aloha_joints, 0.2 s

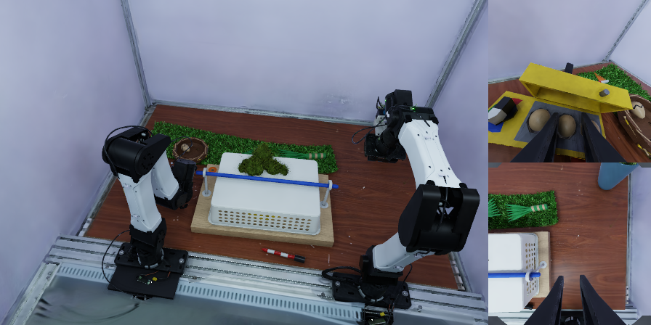R joints 2 74 76 -66 0 2, 292 -294 225, 43 0 -90, 0 -100 0, 26. L joints -14 94 10 47 -60 -48, 276 385 53, 60 74 -30, 80 -54 27, 34. Camera -440 -13 882, 70 9 -71, 15 -99 1
[-0.248, 1.641, 0.175, 0.821, -1.052, -0.846, 0.36, 0.036, 1.294, 1.327, -1.154, 0.001, 0.035, 0.28]

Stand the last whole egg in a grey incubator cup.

[-0.336, 1.475, 0.186, 0.523, -1.107, -0.962, 0.36, 0.036, 1.294, 1.327, -1.154, 0.001, 0.035, 0.28]
